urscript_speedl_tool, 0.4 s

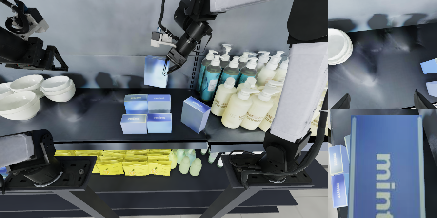R 12 232 485, -57 82 -2, 18 15 97, 39. L -325 171 372, 10 75 66, 99 -3 -12, 75. Camera 404, 1 66 75, 100 -1 0

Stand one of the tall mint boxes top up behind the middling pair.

speedl(in_tool([-0.057, 0.031, 0.082, -0.04, -0.15, -0.30]), a=5) # right
rq_move(159) # right
speedl(in_tool([0.004, -0.110, -0.037, 0.11, 0.00, -0.23]), a=5) # left
rq_move(47) # left
